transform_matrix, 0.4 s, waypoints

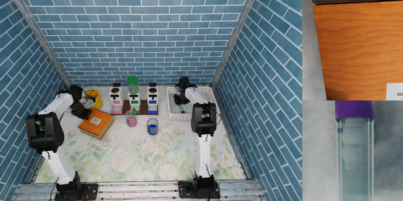R 539 -273 40, 35 5 -94, 18 -98 2, 25. L 391 336 79, 9 -5 -99, -43 -90 0, 0. Camera -120 -62 867, 64 -1 -77, -1 -100 0
right matrix: 0.921 0.182 0.346 0.539 0.176 -0.983 0.047 -0.273 0.349 0.017 -0.937 0.040; gripper: 0.025
left matrix: 0.900 -0.426 0.093 0.391 -0.424 -0.905 -0.046 0.336 0.104 0.002 -0.995 0.079; gripper: 0.000

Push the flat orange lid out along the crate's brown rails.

right matrix: 0.921 0.182 0.345 0.540 0.176 -0.983 0.047 -0.275 0.348 0.017 -0.937 0.028; gripper: 0.010
left matrix: 0.909 -0.411 0.067 0.384 -0.410 -0.912 -0.027 0.338 0.072 -0.003 -0.997 0.075
